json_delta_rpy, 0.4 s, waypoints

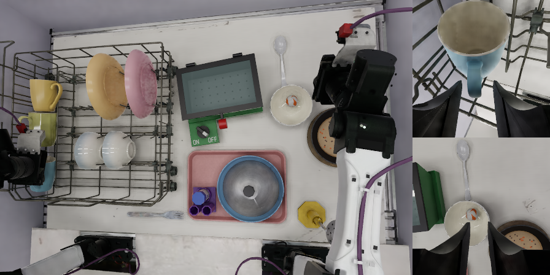R 473 -353 209, 69 11 -71, 0 -99 -15, 22. L 238 474 142, 2 39 -92, -8 -92 -39, 39. Camera 288 -206 876, 8 19 -98, 0 -98 -19

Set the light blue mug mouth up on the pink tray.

{"right": {"position": {"x": -0.1, "y": 0.1, "z": -0.1}}, "left": {"position": {"x": 1.3, "y": -0.6, "z": 4.7}, "rotation": {"roll": 0.4, "pitch": -1.4, "yaw": -0.4}, "grip": 0.37}}
